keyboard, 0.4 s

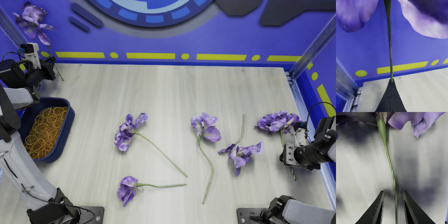R 424 688 198, 3 99 17, 98 1 -20, 38. L -478 592 589, 23 16 96, 97 -6 -23, 0. Camera 702, 0 87 50, 100 0 0

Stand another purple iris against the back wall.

R> a1 x5 L> f1 w2 x1
